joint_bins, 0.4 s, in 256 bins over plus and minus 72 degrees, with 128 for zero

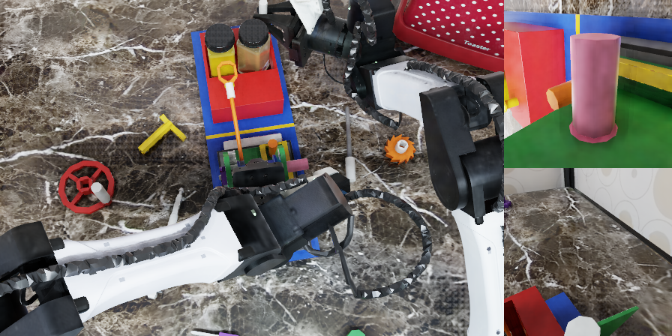R joints 16 140 89 37 -47 -10, 550 -17 87, 44 88 -16, 90 -44 0, 13. L joints -62 108 70 -28 -43 29, 288 -6 80, 73 6 -68, -67 -11 -73, 25. Camera 1 -2 853, 36 1 -93, 0 -100 -1

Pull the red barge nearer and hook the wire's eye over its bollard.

128 128 128 128 128 128 0 128 128 128 128 128 128 60
